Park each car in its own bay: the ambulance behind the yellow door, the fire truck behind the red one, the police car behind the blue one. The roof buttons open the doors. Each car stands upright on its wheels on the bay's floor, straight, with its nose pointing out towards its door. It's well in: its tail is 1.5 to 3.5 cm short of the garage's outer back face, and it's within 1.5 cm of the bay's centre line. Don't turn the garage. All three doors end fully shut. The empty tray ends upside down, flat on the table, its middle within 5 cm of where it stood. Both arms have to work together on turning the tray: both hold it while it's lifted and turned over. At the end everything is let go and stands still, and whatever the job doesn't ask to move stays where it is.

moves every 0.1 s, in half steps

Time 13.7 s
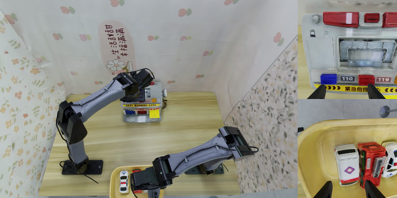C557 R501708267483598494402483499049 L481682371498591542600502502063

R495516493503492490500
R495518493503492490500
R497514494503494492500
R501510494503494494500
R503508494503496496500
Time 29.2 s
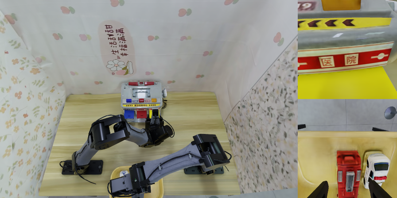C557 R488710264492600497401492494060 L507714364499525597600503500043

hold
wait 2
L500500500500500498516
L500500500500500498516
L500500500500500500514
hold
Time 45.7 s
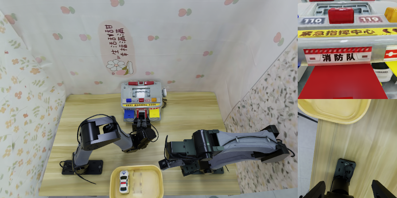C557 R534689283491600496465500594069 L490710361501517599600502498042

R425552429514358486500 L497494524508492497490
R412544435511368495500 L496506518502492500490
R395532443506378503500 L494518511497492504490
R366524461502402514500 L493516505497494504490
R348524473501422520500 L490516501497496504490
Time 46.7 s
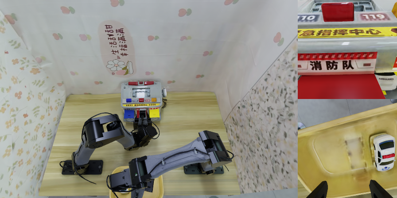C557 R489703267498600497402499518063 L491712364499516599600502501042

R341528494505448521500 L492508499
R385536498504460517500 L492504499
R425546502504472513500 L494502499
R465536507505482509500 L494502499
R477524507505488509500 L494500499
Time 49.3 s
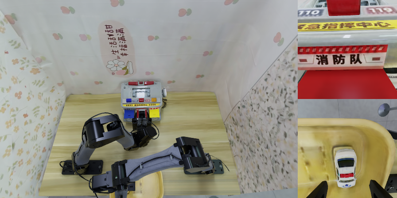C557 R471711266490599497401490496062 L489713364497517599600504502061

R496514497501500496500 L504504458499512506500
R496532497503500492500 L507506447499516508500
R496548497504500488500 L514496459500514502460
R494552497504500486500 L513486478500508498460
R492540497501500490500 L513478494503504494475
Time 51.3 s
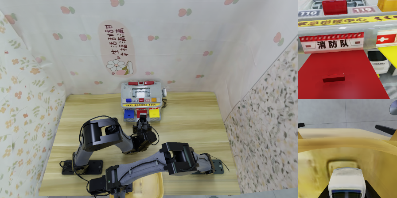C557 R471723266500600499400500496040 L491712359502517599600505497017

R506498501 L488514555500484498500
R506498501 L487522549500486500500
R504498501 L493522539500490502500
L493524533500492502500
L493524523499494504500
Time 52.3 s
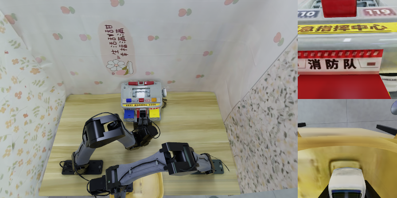C557 R471723266501600499400501496040 L490713362498517598600505501017

L482520393475542519500
L477526386455554522500
R500494500 L466520392446558525500
R500492500 L460522396445558531500
R498470500499500508490 L440520407449556535520
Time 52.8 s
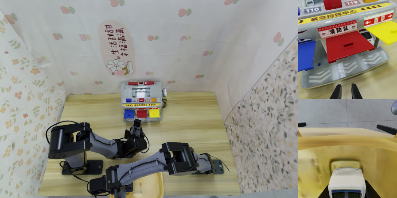C557 R472723266502600500400502496040 L486709343526537589595510469021

R496448499498500514490 L427514417452552538520
R496414499495500524490 L413504428457550536530
R496386499494500531490 L411502431458550539520
R509378505499522510490 L418476450469540522530
R523390509502546482490 L429450470477528505520
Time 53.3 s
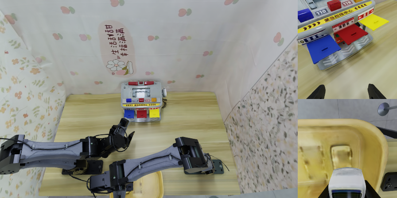C557 R470706266491600497400491501036 L473697333545553572584503446070

R570430536502584474490 L456470482483520504510
R623472561500612474469 L484492484489516509500
R674504582498632473473 L502512486490514511500
R667482590497644490473 L508516489492512511500
R636466585501650506473 L511506493495510505500
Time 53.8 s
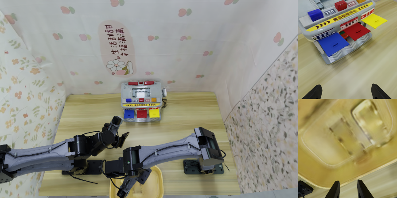C557 R490701277505600500418504557027 L467694331548556568582501442075

R618472583501654510490 L513502496497510504500
R588488583501658506490 L512496500498506502500
R565500586499660504490 L510494501
R549504587500662502490 L508492501
R547506587500662502490 L502496500
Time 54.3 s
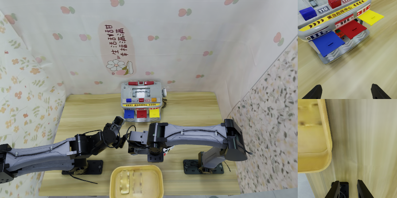C557 R507697296501600500502500600027 L469694330549559565579502439075

R541504586502662502490 L502496502
R537504586501660504490 L502496502
R525508586501658504490 L527496479511490491500
R512512586502656502490 L552496457522480485500
R494516588502654502490 L571494439531470480500
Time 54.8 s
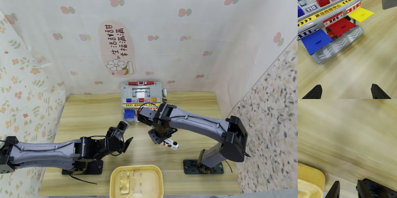C557 R515698318502600499590498543027 L475697324549557566577506437075

R475520591501654504490 L567484451538454471500
R469516582505636507490 L563466464542444459500
R470512571507616509490 L561460466543444453500
R474506545507576509490 L560462476538452457500
R478504527505546509490 L555474485535462466500
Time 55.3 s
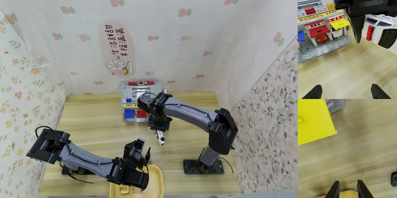C557 R514700330504600499597496475027 L493697312539541582589506455075

R480504515505524507490 L550486505529474480500
R480504513505514507490 L553492511524484489500
R482504512503508508490 L540494532519490497500
R482504512503504508490 L532492547516494498500
R485504510503502506490 L520492561516496500500
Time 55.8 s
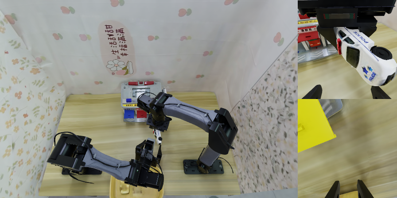C557 R512700332502600500594498466027 L506697315534531589594498465075

R489502509 L516496563516498504500
R493502505 L502502543513500508500
L497502522511500508500
L492508503507502507500
L484514500507502509500
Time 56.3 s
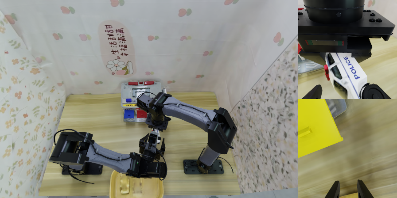C557 R511701332501600501594500465027 L509695321534527590594498465075

L480516501505500509500
L480518501505500511500
L484512500505498507500
L490504501
L492502501
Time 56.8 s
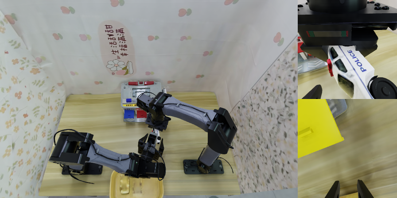C557 R511701333500600501594500465027 L508697321534527590594501465075

L492500503
L494500503
L494500503
L496500501
hold
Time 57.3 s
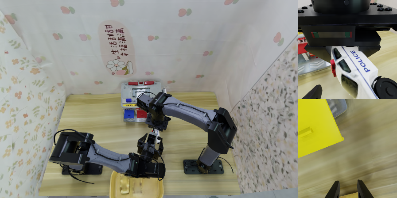C557 R511701333500600501594500465027 L507696322532526591594502466075

hold
hold
hold
L493510479498508502500
L486514458496514499500
R497502504502508512490 L480510437490522485500
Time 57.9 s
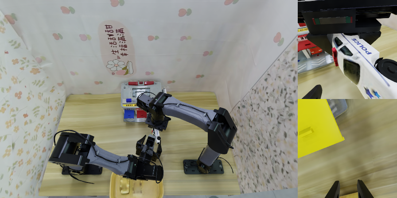C557 R511701333500600501594500465027 L504699318535527590593506463075

R493504507505516525490 L484494427483524465500
R488506511507524537490 L491460436472520440506
R482500512512528548490 L504436444461516418506
R471492518514530558490 L512422455452512409500
R465488521516532563490 L517418464449510404500
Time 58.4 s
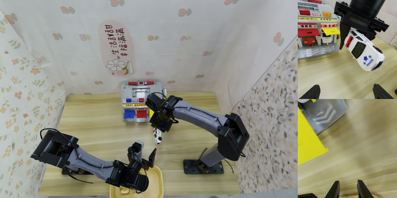C557 R512703334481598504586519452027 L499695309551524583585474455080

R464484525515532565490 L523428479451506413500
R460478527517530567490 L527438494455502419500
R462472527517526567490 L531456508464498439500
R462466525517522567490 L533468523472494454500
R464462523518518563490 L531474537480490469500
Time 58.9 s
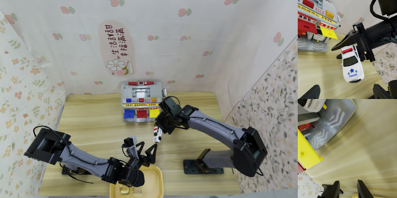C557 R511702336455588515567545441027 L501689310555519582572440465080

R467460522518516561490 L537478537485490478500
R469464518516510547490 L542480532488492482500
R472466516513506534490 L543478526490496483500
R474470515511502524490 L536480515492500485500
R480476511510500517490 L532480504492504485500
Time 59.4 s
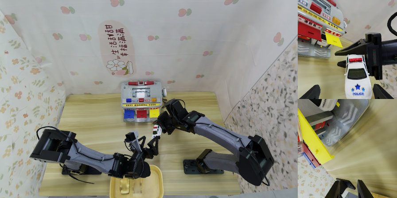C557 R509699338440577523553559439027 L502689318546519587573437475080

R485482508508500515490 L531478494492506485500
R487482508508500513490 L531476494492508485500
R489484507507500511490 L531478494492508485500
R491484507507500509490 L529478494492508487500
R493490505505500507490 L525482495493506489500
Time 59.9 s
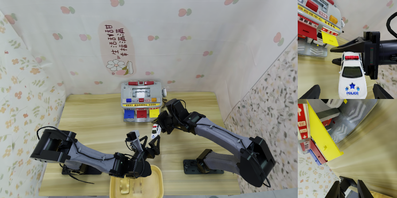C557 R507697338436572525549564441027 L505688318548519586570433475080

R495496503 L517488496495504493500
L506496499
hold
hold
hold
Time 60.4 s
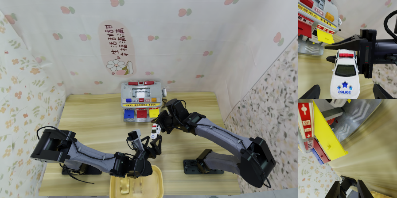C557 R506697339435571526548565442027 L506687318550519584569432475080

hold
L497502504502498500490
L495502507502498502490
L495502507502498502490
L495504505502498502495
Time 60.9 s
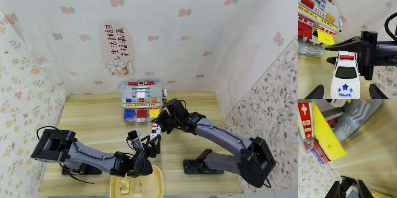C557 R506697339435571526548565442027 L506687319549519585568431476068

L498504502
L498504500
L498504502
L498504502
L498504502502500502460
L496504501502500502460
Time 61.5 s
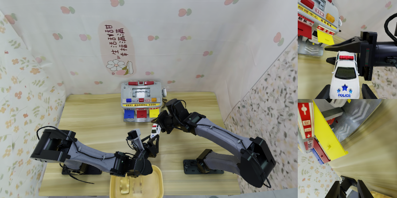C557 R506697339435571526548565441027 L506687319549519585568431476043

L496506501501500504460
L498504500502500502462
L498504500502500502462
L498504500502500502462
R502502500498500498540 L498504500
